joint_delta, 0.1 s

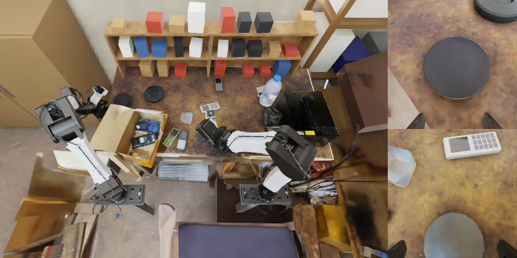R joints 51 92 42 -7 27 35, 281 -82 57, 66 9 -75, 14 -99 0, 95. L joints 31 125 80 -27 47 64, 445 434 39, 56 -52 -65, -67 -74 1, 60. Camera -162 -2 918, 47 -1 -88, -1 -100 0

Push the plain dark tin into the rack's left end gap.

R500501499500499500500 L499502499499511502500
